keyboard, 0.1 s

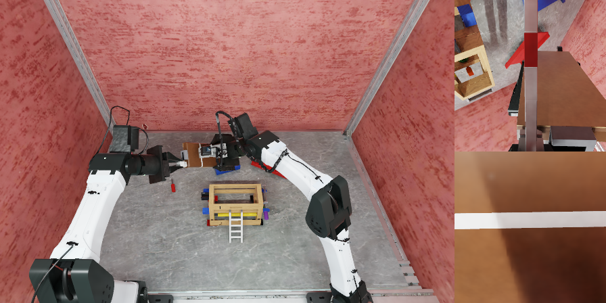R -38 687 546, -66 69 31, -13 -51 85, 82. L -144 607 446, 65 60 46, -15 -49 86, 15. Camera 885, 1 77 64, 100 -1 0

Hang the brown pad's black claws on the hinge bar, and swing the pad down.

R> x41 L> x15
